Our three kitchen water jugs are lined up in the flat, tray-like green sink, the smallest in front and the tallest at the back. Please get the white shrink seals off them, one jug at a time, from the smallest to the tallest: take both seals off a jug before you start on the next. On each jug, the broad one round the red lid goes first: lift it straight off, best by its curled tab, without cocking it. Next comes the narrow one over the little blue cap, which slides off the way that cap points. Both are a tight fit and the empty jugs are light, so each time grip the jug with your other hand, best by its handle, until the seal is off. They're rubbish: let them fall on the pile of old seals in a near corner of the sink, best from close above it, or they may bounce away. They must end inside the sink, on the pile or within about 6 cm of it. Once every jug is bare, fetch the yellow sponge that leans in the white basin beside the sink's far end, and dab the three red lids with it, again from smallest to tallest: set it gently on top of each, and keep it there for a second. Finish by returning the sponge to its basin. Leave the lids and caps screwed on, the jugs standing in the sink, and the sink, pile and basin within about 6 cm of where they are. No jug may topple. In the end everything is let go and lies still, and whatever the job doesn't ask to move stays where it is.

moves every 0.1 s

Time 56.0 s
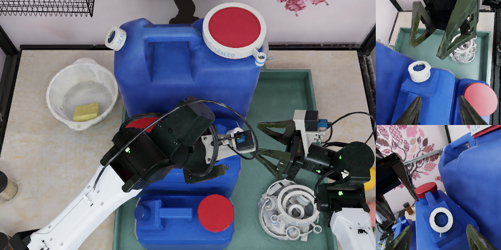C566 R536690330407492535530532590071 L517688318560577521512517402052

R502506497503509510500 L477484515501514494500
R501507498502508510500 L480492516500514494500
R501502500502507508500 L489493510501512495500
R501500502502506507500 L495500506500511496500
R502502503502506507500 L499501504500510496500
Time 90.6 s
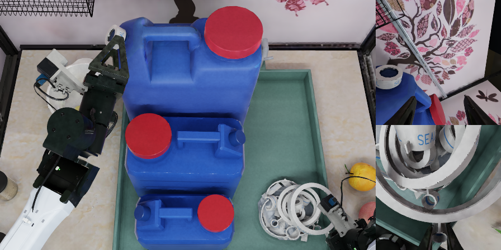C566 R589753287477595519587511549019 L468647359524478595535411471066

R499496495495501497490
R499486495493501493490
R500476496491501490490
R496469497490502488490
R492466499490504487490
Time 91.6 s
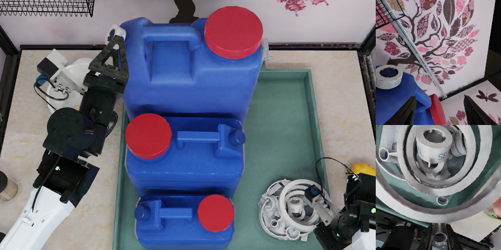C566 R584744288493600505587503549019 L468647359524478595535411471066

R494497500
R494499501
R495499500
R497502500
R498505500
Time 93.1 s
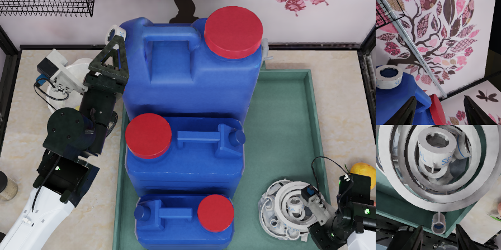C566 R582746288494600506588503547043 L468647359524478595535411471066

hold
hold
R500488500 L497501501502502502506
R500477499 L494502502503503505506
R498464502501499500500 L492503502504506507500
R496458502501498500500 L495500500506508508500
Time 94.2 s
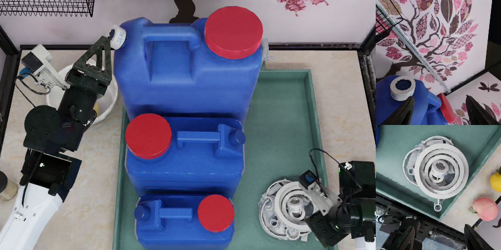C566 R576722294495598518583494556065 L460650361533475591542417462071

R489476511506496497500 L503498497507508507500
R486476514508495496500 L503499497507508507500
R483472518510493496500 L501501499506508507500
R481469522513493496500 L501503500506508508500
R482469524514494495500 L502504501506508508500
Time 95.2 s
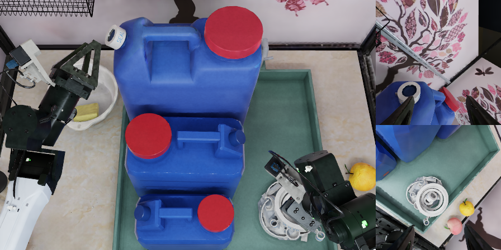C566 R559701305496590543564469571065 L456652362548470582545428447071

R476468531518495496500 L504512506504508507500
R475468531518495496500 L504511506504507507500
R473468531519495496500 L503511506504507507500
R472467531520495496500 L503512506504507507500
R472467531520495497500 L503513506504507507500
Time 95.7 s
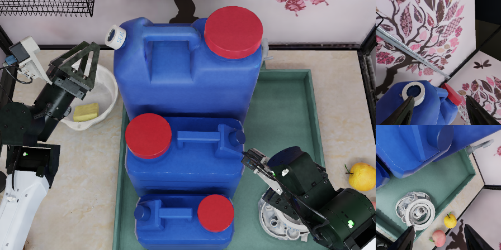C566 R550692312495582556553454571065 L455654363554469578546433442071

R470466532520495497500 L503514507504507507500
R469465533520494496500 L504514507504507507500
R467465532520493496500 L503513507504507507500
R466466532521493496500 L503513507505507507500
R465466532521494495500 L503512506505507507500
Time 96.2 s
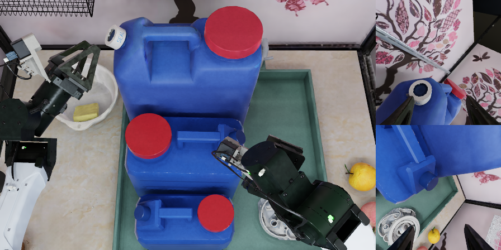C566 R537682321492570571541437566065 L454658365562470573546439435071

R464465532521494496500 L503511506505507507500
R462465534522494496500 L503510506506507507500
R462466535522494496500 L503509506506507507500
R461466535522494496500 L502508506506507507500
R471470529518497498500 L503503504506505506500
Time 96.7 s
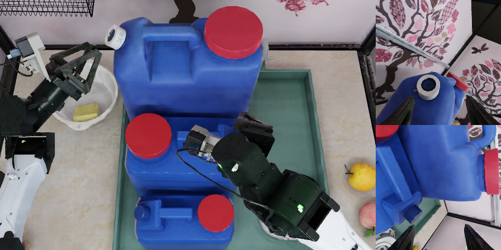C566 R523675330488556582528423557065 L454663367569471567545444430071

R470471529518497498500 L503500504507505506500
R469471531518497497500 L504500504507505506500
R462470534520495497500 L503502506507506506500
R469475528517497498500 L502504506505505505500
R469476530517497498500 L503505506505505505500
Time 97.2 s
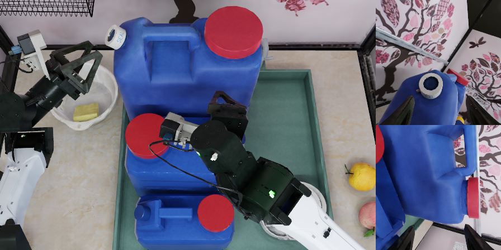C566 R513671339486545588519414547065 L454665368573472562543450425071

R468474532519496498500 L503504505506505505500
R464473537520496497500 L504504506507506506500
R471477530517497498500 L503504506506505505500
R473478533518497498500 L503505506506505505500
R473478536519497498500 L504505505506505505500
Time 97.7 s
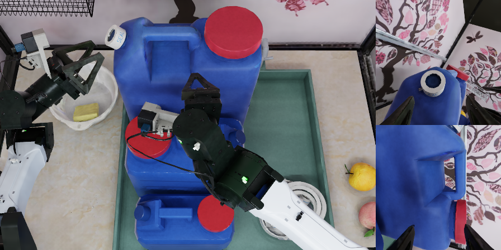C566 R501668348482533593508407535065 L454667369578472556541455420071

R472478540520497498500 L504506506506506506500
R476484535516498498500 L503505506505505505500
R480486532515498499500 L503505506505504505500
R484482528515497501500 L503505505504504504500
R487481526515497502500 L503505505504503504500
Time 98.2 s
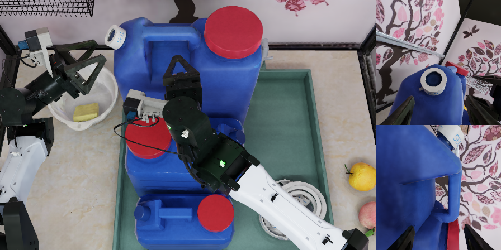C566 R494668358480523595500403524065 L455668369582473551539461417071

R488485524513498502500 L502505506503503503500
R488490521511498501500 L501505506503502503500
R489493519509498501500 L501504506502502502500
R490494517508498502500 L501504506502502502500
R492493516508499502500 L501503506502502502500
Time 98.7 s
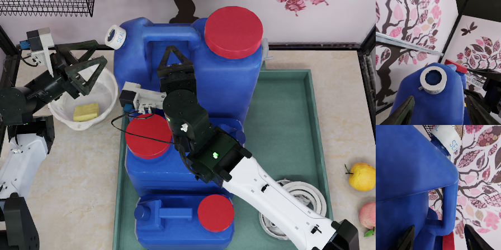C566 R491668364478515596497401515065 L456669369584473548537464414071

R493492516508499502500 L501504507
R493493516508499502500 L501505507
R494493514507499502500 L501504507
R496492511506500503500 L501504507
R497492508505500504500 L501504506
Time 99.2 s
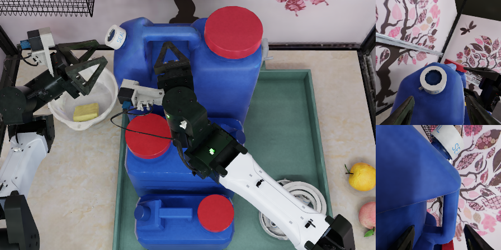C566 R490668367477513597495401512065 L456669369584473547537465414071

R497491507505500504500 L500504506
R497492507505500504500 L501504506
R498492507504500504500 L501504506
R498493506504500503500 L500502504
R499494505503500502500
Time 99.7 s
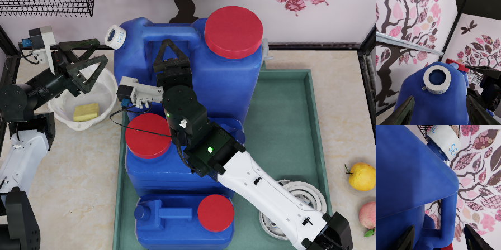C566 R489668368477510597497401510066 L456670371584473546537466414071

R500494502
R500495500
R500497500
hold
hold
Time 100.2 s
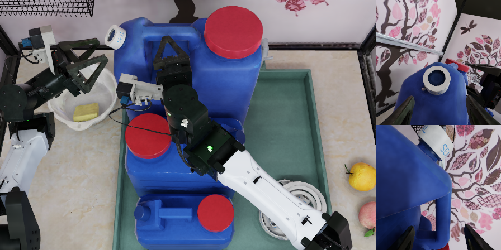C566 R489666369477507597499400507066 L456670371585473546537466413071

hold
R500502500
R500502500
hold
R500502500
hold
R500502500
R500502500
R497501513499501500500 L508495507500501500500
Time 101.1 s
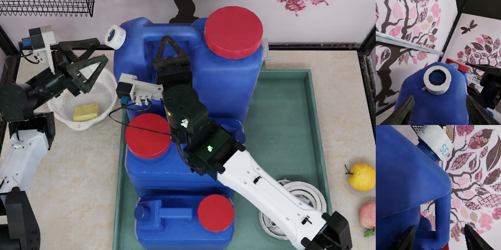C566 R489665369477507597499400507066 L456670371585474546537466414071

R493499525499502500500 L517491515500502500500
R492499534 L524489519
R493504535498503498500 L528493518499502500500
R495507525497502498500 L523499515
R495506516497500498500 L516501513
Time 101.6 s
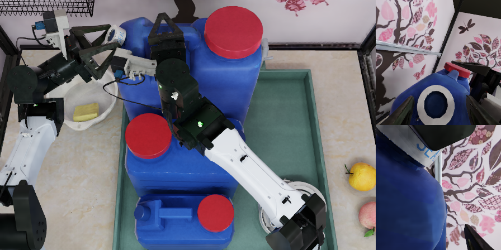C566 R487663382480506598500400506066 L464666376587474542534468411071

R497507505497499498500 L506503509
R498505500 L501503505
R499505499499500499460 L500502503499499499460
R499504499499500499460 L500502502499499499460
R500504499499500499460 L501502501499500499460
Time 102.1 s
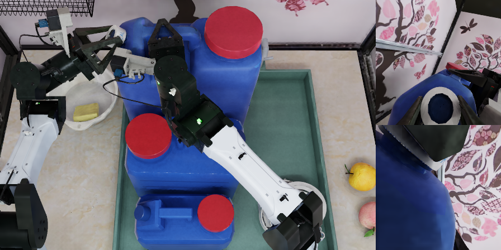C566 R486664382480508598499400508027 L464666378586474543534467412047

R500501499500500500473 L502501501500500499460
R500501499500500500474 L502501501500500499460
R499501499500500500474 L503501501500500499460
R500501499500500500474 L501501501
L498499501
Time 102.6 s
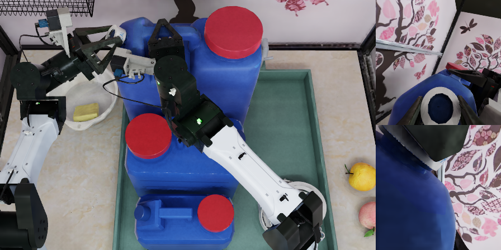C566 R486664383480508598499400508027 L464666378586474543534467412047

L496497501
L493494501
R500501498 L492491500
R500502498 L489487499
R500502498 L486484499
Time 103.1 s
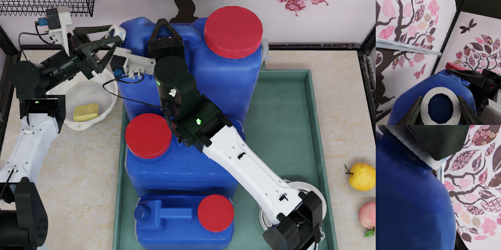C566 R486664383480507598499400507026 L464666378587475542533465412047

R500502498 L486484498
R500502499 L484481498
L482480498502497500490
L481479498503497500490
L481479498504496499490
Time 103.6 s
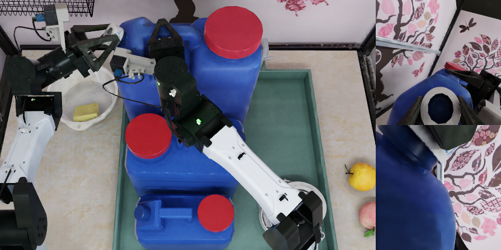C566 R486664383480507598499400507026 L463665378588477541531463412047

L480478498504496499490
L482479498504496499490
L487482497503498499490
L493486496
L496489496
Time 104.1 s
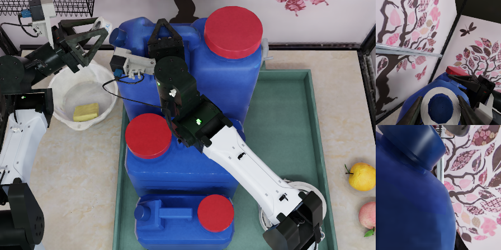C566 R486664383480507598499400507026 L458661379586475543534465413047

L497492496
L496492496
L496492496
L497492496
L497493496
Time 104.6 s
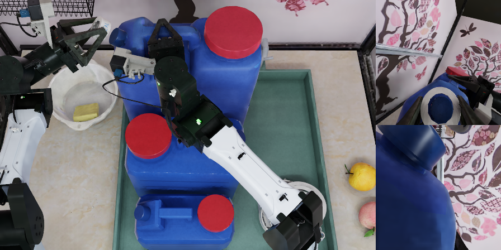C566 R486664383480507598499400507026 L457660379586474544534465413047

L499493496
L499494496
L500494496
L500495497
L500495497
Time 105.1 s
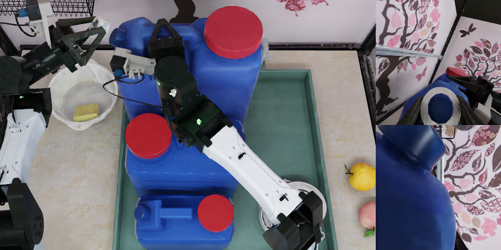C566 R486664383480507598499400507026 L457660379586474544534465413047

L501496497
L501497497
L501497497
L501498498
hold
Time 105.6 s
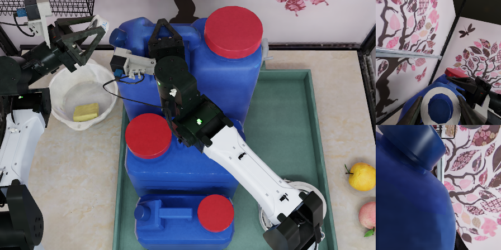C566 R486664383480507598499400507026 L457658378586473543534466412047

hold
L500502500
L500502501
L500502500
L500502501
L500502501
L500502501
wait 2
R500500500500500500540 L501496498499499501490
R500500500500500500540 L501490496498499501490
R500499500500500500533 L504479491497498502490
R500489501505500501500 L506469487497498503490
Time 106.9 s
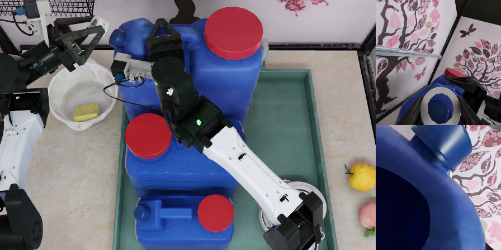C566 R486669382480514597497401514065 L457656377586476545535464414047

R500486501506500502500 L512465483497497504490
R500485502506500502500 L515467483496497505490
R503483487506500502500 L522478485494497505490
R506481472506500502500 L527488488491496505490
R508480466505501503500 L525498493490496505490
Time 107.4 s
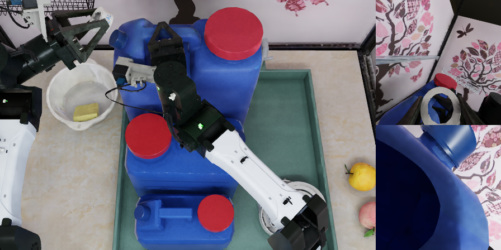C566 R487669380480513597496401513065 L463642368587480546537465414047

R509474459505501504500 L524505495490495505490
R508474457505501505500 L523507495492495506490
R510478455504501504500 L525507493493495506490
R509480467504501504500 L519505494495496505490
R515479470503501506500 L519505493496496505490
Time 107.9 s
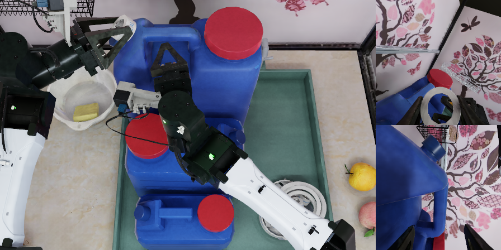C566 R490663362479512597495401511065 L474642364587490549541459419047

R521479470502502507500 L520506492497496505490
R525482465501501507500 L525508490497496506490
R519483472501501507500 L521505491498497505490
R522483474500501507500 L521507490498497505490
R526487477499501506500 L522509490498496505490
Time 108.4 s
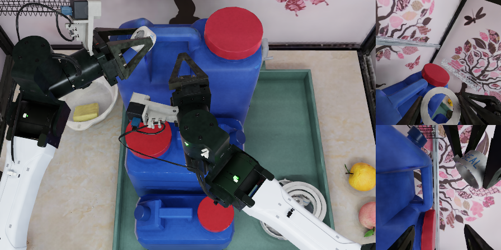C566 R498656351479509597501400509065 L482644359586497551545457422047

R531492475497501505500 L527512488498496506490
R525493479498501505500 L522511490498497505490
R527489481498501506500 L524517490497497506490
R529491482498501506500 L526523490496497507490
R534494481497501505500 L532527488495496508490
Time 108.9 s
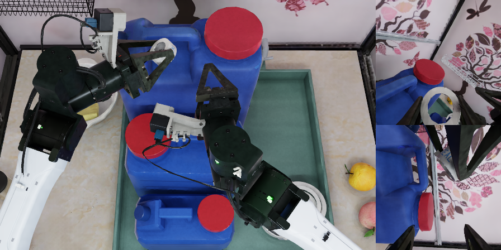C566 R510651342479510597505401511065 L493647353585503552548457424047

R526496485497501505500 L526523490496497507490
R527494488498501506500 L525522489497497506490
R526496490497500506500 L525523488497496507490
R529497489497500505500 L530526485497496507490
R522497491497500505500 L526521487498497506490
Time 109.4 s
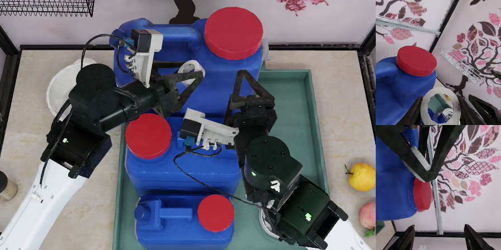C566 R523646337482510598511401512065 L506653345585511552551457426047

R520497490498499505500 L525522488498496506490
R519499492497499505500 L525522488498496507490
R523499492497500506500 L529525486498495507490
R517499494497499505500 L524522488498497506490
R515498493498499506500 L525525489498497507490
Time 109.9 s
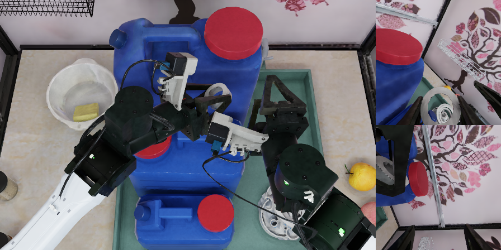C566 R533644333484511598516402514065 L517658337584517552554458427047

R515498494498499506500 L526526489498496507490
R517497494498500507500 L531530487497496507490
R514497495498499506500 L528530490497497507490
R512496494498499506500 L529535493496496507490
R512496494499499507500 L531540495495495508490
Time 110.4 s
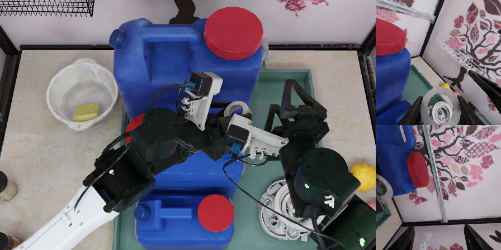C566 R540644331485514598520403516065 L526662330582520554557460428047

R514494494499500507500 L535544493495495508490
R511492494500499507500 L530539494495497507490
R510493495500499507500 L529539494496496507490
R510493495500499508500 L529540493496496507490
R512494495499500508500 L534543491496495508490
